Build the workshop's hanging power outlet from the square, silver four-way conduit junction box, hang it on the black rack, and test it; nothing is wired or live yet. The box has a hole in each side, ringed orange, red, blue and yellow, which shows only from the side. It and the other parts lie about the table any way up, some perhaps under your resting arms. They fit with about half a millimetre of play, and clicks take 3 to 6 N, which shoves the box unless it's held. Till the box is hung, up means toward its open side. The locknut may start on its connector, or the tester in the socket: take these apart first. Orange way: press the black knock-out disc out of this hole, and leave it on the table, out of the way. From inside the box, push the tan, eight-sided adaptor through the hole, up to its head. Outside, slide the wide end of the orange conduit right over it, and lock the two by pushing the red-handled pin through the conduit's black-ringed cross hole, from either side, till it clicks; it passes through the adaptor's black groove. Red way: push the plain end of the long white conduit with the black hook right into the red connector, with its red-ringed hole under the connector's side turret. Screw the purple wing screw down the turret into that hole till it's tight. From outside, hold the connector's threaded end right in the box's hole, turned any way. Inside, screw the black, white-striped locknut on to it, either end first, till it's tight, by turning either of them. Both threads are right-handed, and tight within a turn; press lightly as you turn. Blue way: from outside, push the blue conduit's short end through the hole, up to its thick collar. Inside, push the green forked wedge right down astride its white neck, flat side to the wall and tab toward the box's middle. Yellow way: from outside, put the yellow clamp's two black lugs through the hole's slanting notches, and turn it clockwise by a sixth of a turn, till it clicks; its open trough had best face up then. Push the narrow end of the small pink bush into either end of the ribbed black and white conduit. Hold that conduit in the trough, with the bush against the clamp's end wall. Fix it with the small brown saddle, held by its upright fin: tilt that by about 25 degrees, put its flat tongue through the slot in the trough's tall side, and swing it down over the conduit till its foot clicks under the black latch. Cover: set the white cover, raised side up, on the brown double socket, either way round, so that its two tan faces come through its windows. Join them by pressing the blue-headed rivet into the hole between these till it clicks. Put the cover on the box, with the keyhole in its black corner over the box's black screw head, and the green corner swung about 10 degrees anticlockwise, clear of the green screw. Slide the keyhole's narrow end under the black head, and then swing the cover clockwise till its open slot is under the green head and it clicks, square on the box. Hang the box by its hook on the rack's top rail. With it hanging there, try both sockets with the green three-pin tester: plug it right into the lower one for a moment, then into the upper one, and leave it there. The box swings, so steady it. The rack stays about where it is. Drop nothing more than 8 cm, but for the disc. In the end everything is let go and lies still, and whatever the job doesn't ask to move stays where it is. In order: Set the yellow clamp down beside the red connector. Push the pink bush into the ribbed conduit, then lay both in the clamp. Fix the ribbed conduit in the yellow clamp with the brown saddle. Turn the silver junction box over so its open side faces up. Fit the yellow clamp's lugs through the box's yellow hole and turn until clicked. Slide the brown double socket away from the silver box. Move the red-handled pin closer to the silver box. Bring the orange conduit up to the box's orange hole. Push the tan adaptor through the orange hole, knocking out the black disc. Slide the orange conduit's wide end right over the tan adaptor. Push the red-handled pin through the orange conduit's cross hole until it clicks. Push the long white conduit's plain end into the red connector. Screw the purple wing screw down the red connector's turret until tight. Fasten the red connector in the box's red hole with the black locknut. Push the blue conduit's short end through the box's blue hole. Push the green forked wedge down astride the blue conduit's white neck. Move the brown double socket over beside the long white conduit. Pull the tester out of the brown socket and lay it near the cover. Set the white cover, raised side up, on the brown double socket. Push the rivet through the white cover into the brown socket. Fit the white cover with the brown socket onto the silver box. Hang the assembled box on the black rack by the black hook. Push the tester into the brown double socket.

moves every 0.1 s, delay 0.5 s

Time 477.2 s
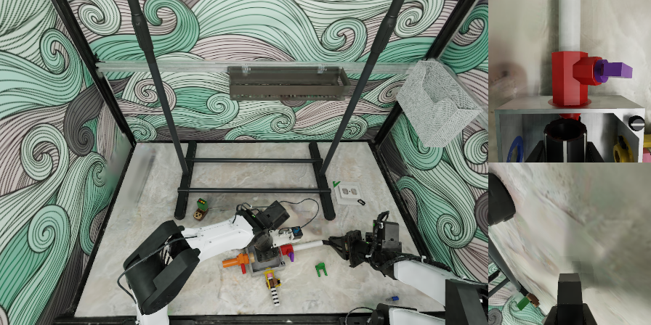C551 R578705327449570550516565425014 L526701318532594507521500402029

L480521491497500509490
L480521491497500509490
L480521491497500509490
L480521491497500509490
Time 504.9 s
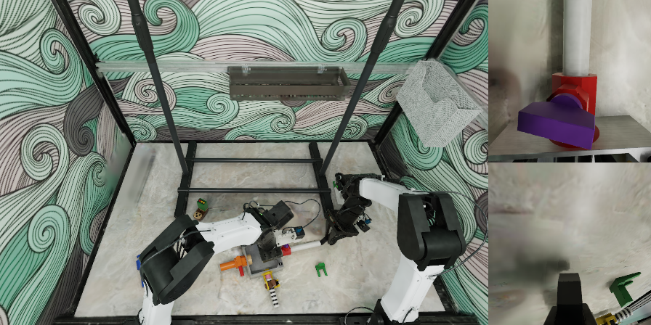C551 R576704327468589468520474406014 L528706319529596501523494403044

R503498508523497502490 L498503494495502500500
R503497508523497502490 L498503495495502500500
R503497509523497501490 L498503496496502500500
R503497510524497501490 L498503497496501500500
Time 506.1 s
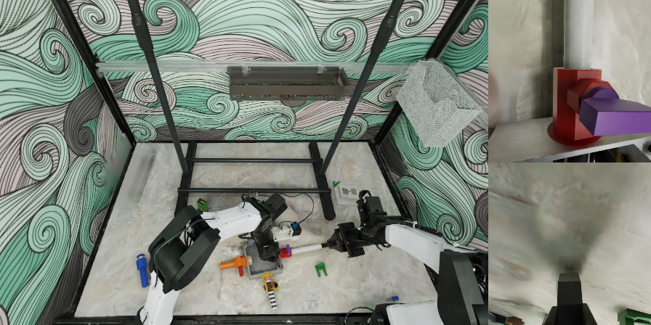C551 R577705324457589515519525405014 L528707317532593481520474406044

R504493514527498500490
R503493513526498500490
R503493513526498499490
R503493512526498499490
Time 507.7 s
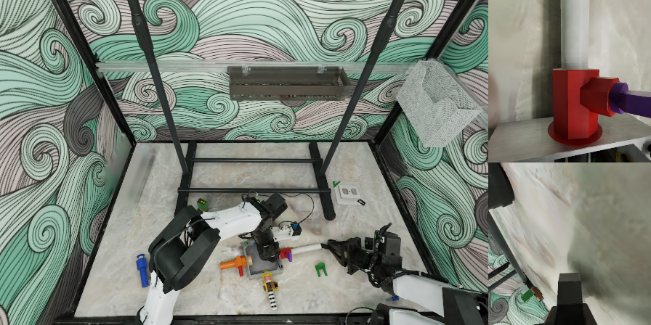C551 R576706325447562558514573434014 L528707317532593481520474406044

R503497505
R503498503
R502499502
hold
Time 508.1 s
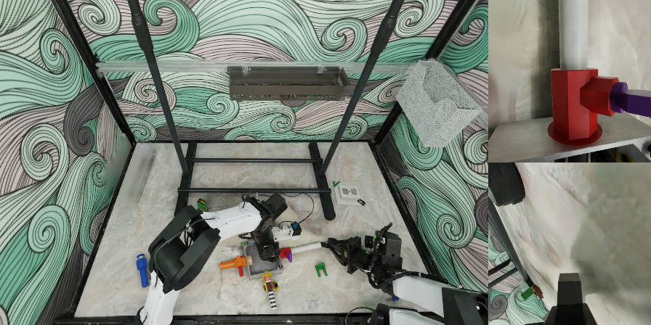C551 R576705325447560560515576437014 L528707317532593481520474406044

hold
hold
hold
hold
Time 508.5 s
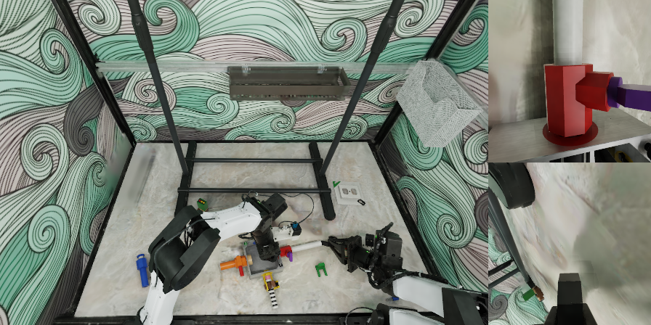C551 R577704326448559561516577439014 L528707317532593481520474406044

hold
hold
hold
R497500500500499500490 L499499499499499500500
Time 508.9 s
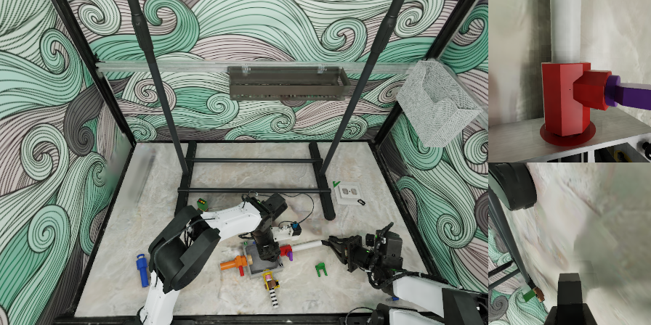C551 R577704327448559562516578439014 L528707317532593481520474406044

R495500499500498500490 L498499499498498500500
R495500500 L497499498497498500495
R495500499500497500490 L496498498496497500495
R496500499 L497498496496498500494
R496500499 L498498495496499500500
R497501499 L500498494496500500500
R497501499 L500498495497500500500
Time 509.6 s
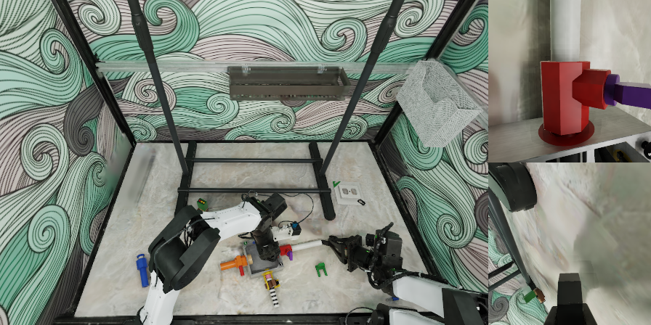C551 R577704327449559562515578439014 L527707317532593481521474406043

R497500499 L500499495497500500500
R498500499 L500499494497500500500
R498500499 L500499495497500500464
R498500499 L500499496498500500464
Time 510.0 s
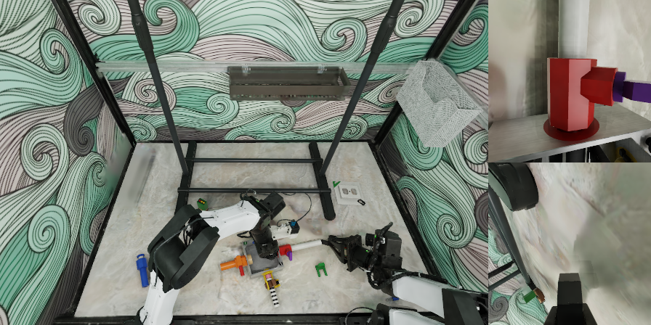C551 R577704327449559562516578439014 L527707318532593481523473406037

R498500499 L500499498499500500471
R498501498 L500499498499500499471
R498501498 L500499499499500499471
R498501498
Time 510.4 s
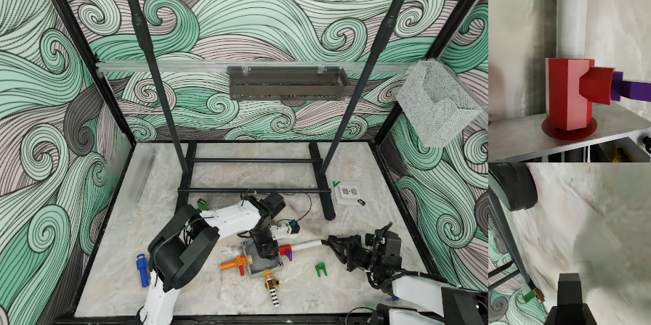C551 R577704327449559562516578439014 L527707317532593480523472407033

R499501498
R499501498
R499501498
R499501498
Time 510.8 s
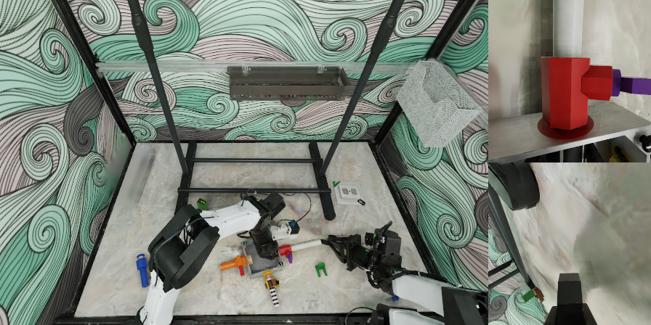C551 R577704327448559562517578439014 L526707317532592479523471407030

R499501498
R499501498
R499501498
R499501498
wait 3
R498501498 L503499501500500499490
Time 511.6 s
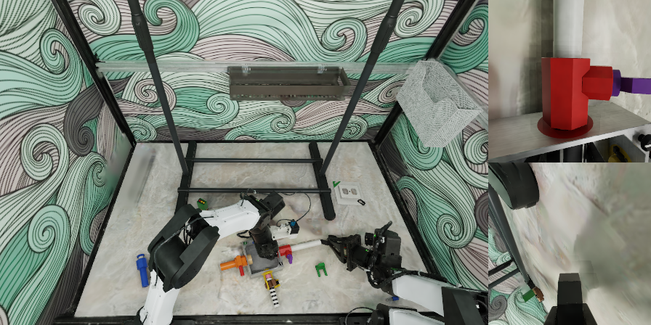C551 R576704327448559561517578439014 L526707317532592478523470408030

R496501496499498501490 L506498502500500497490
R496500496495499500490 L507498501502501498490
R496500497490499499490 L508498501504501498490
R497500498487499498490 L508498502506501499490
R498500498484500498490 L508498504508500499490
R498501497483501498490 L508498504510500499490
R498501497483501498490 L508497504511501499490
R498502496482501498490 L508497504511501499490
R498502496482501498490 L508497504511501499490
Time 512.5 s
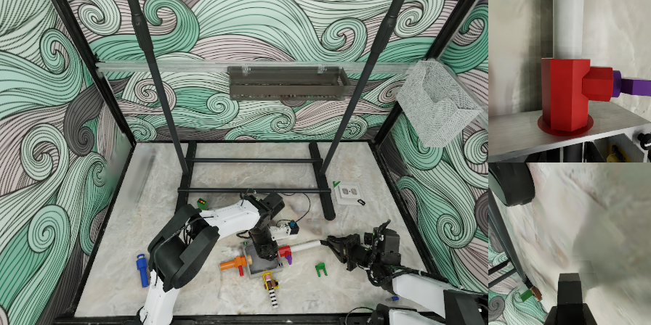C551 R576704327448563558518575436014 L526707316532592477523469408030

R498502496482502498490 L508497504512501499490
R498503495481502498490 L508497504512501499490
R498503494481503498490 L508497504512501500490
R498503494481503498490 L508497504512501500490
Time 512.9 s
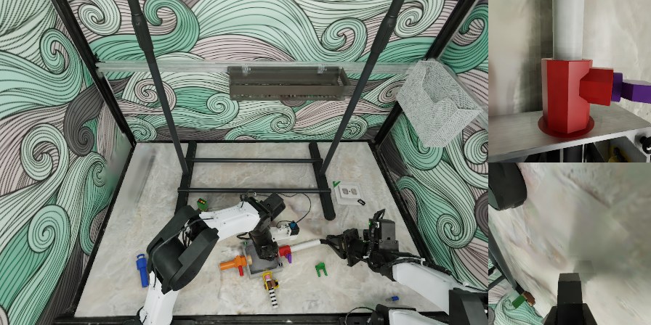C551 R576703328451572549522564427014 L526707316531593480524472407030

R498503494481503498490 L508497504512501500490
R498502494480503498490 L508497504512501499490
R498502494480503498490 L509497504511500499490
R498502493481503498490 L509496504511500499490
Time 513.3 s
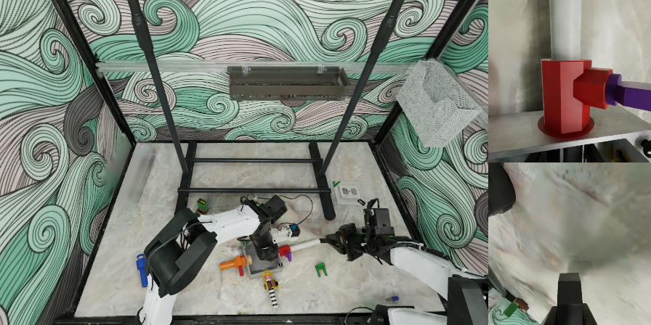C551 R575703328453580537525552418014 L526707316530594486524478406030

R498502493481503497490 L508497504511500499490
R497501493481504497490 L509497504512501499490
R497501493480504497490 L509496504512501499490
R498501492480504497490 L508496504512501499490
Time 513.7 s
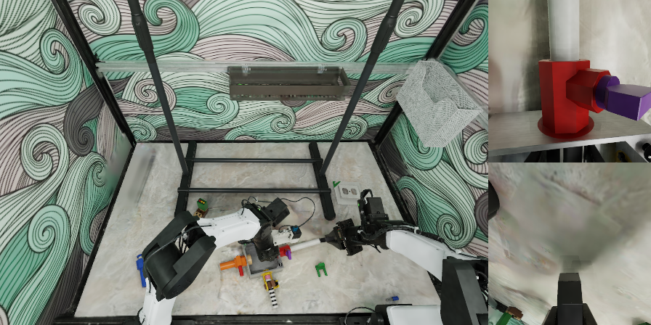C551 R575703329456586526526540412014 L526707316528596491524484404030

R498501492480504497490 L508496504511500499490
R498501492480504497490 L508496504511500499490
R498500492480504496490 L508496504511500499490
R498500492480504496490 L508496504512501499490
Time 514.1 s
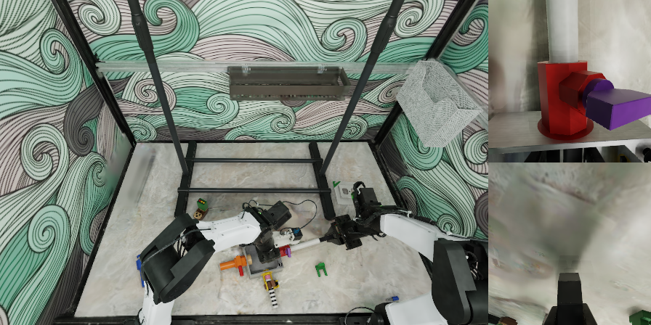C551 R575703329460591510528523407014 L526707316527596497525490404030

R498499492480504496490 L508496504512501499490
R498499492480504496490 L508496504512501499490
R498499492480504496490 L509496504511500499490
R498499492480505496490 L509496504511500499490
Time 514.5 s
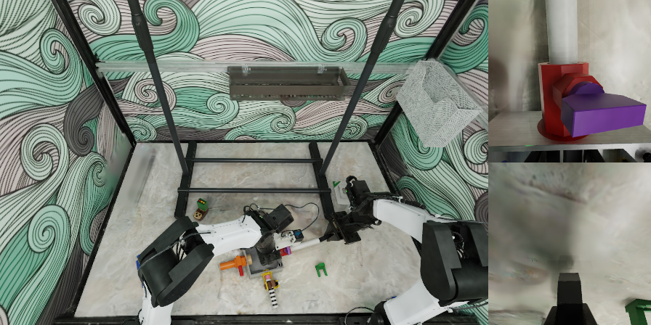C551 R575704330464593496528507404014 L527707316525597503525496403030

R498499492480505495490 L509496504512501499490
R498498492480505495490 L509496504512501499490
R498498492480505495490 L509496504512501499490
R498498492479505495490 L509496504512501499490
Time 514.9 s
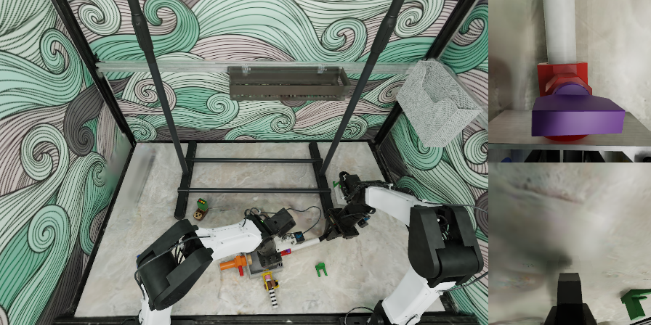C551 R575704330467593482529492405014 L527707316524597509525503403030

R498498492479505495490 L509496504512502498490
R498498492479505494490 L509496504512502498490
R498497491484505495490 L509496504510502498490
R498496491489505496490 L509496504508502498490
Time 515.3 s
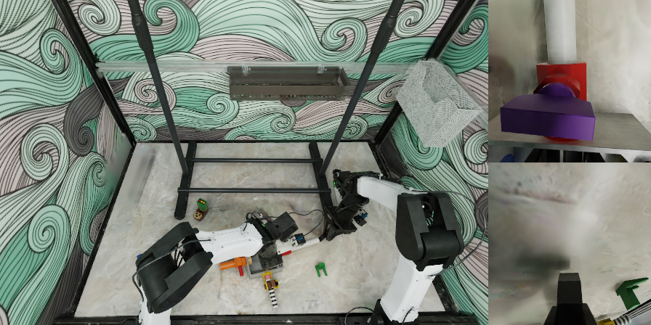C551 R575704331471590468528476407014 L527707316522597514526509404030

R498497491492505497490 L509496504507502497490
R498497492493505497490 L509496504506502497490
R498497492493504498490 L509496504506502497490
R498497492493504498490 L509496504505501497490
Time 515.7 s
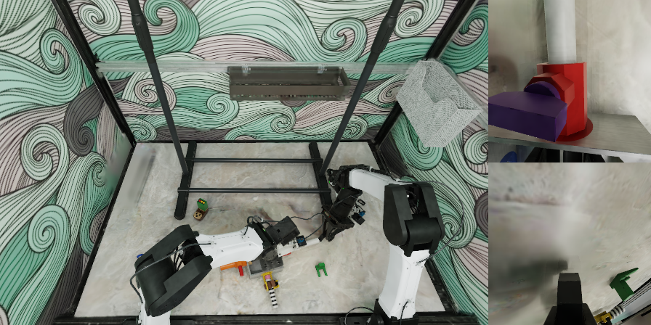C551 R575705331474585455527461412014 L527707316520596520526515404030

R498498493494503498490 L509496504505501497490
R497498495495503499490 L509496504504501497490
R497499496497502500490 L509496504504501497490
R497499498 L509496504503501496490
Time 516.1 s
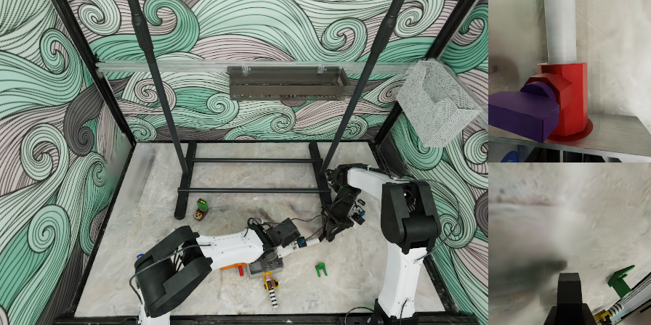C551 R575704330475584452525458413014 L527707317520595522525517405030

R497500498 L509496503503501496490
R497500499 L509496503502501496490
R497500499 L509496503502501496490
R497500499 L509496503502501496490
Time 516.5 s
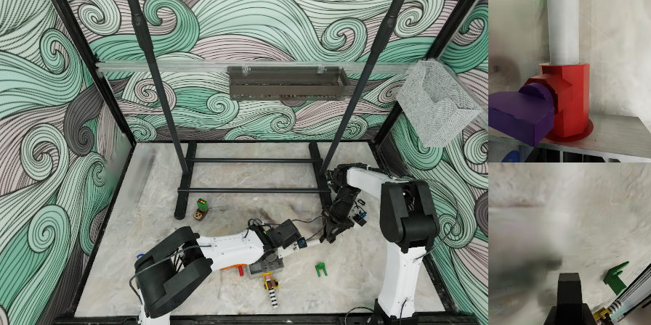C551 R575704329475583449522454414014 L527707317519595524525519405030

R497500499 L506497502501501498490
R498500499500499501490 L503498501500500499490
L500499499500500500490
R499500500 L499499499
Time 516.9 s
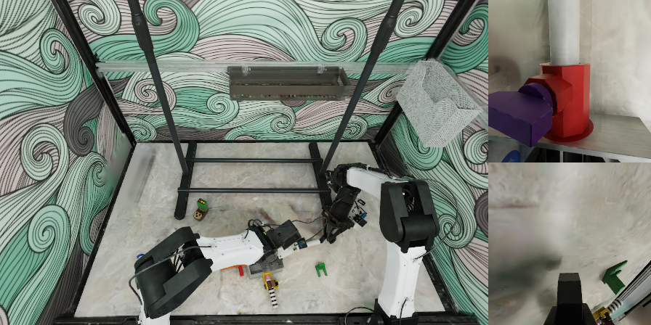C551 R575704329476582449521453414014 L527707317519595524525519405030

L499499499499500500514
L499499499499500500510
L500499499499500500508
L497500498
L497500498
L497500498
L497500498
L497500498
L497500498
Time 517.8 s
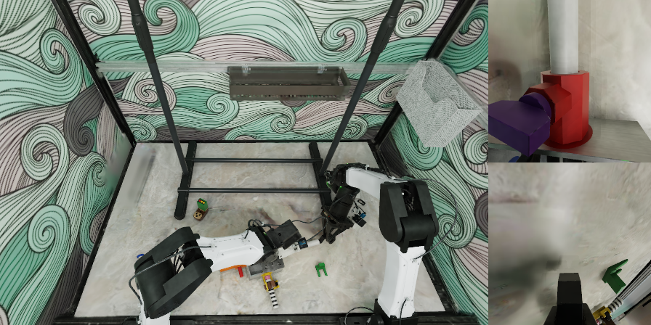C551 R575704329476582449521453414014 L527707317520595525524519405040

L497500498
L497500500494500499500
L496500501489501497500
L498499502484501495500
L499498503483501495500
L501499503482501496500
L499504499481502497500
L497508497480502498500
